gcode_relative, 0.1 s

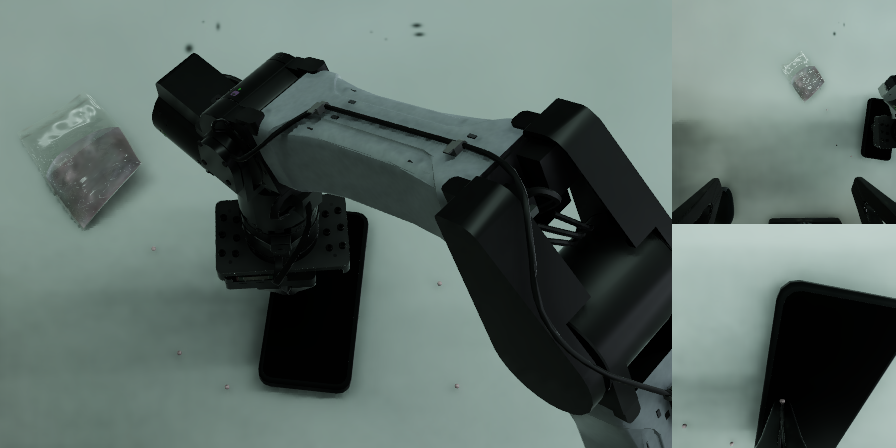R 283 38 29, -2 0 -100, 0 -100 0, 2. L 267 273 306, 45 1 -89, -1 -100 -2, 95. Camera -83 17 823, 47 -3 -88, -6 -100 0

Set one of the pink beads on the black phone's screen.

T1 G91 G1 X-0.4 Y0.5 Z0.1 A0.1 B0.1 C-0.1 S15.5
